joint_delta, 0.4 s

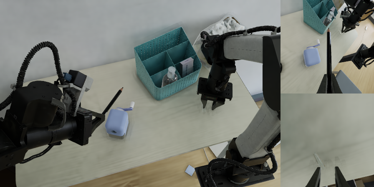R joints -3 95 51 -55 -2 24, 220 -316 27, -16 5 -99, -46 -89 3, 24. L joints -57 58 45 -25 6 -26, 162 31 208, 34 -71 -61, -64 -65 41, 7. Camera -119 1 739, 52 -13 -85, -23 -97 1

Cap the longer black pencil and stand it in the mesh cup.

R504516497522483512499 L500501506504504506493
